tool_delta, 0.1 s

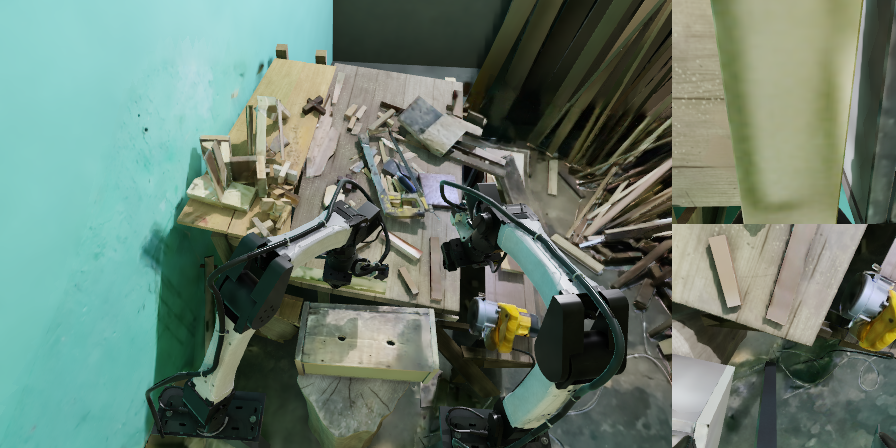R 309 827 460, -2 98 20, 98 -2 20, 76. L 13 895 448, -7 100 -2, -15 -3 -99, 33. Camera 1076, 1 83 56, 100 -1 0

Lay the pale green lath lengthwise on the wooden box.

R509488528502496497492 L504531472504506498485
